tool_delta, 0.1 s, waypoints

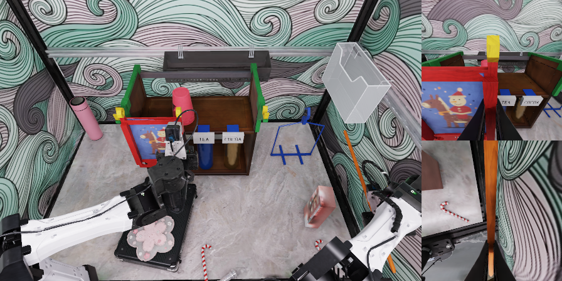R 470 691 248, 32 95 3, 94 -32 -8, 9. L -88 507 448, 1 1 100, 100 -1 -1, 17. Camera 880, -1 76 65, 100 1 0

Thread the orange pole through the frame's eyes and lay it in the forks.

R492498492498500498491 L500499499499499501483
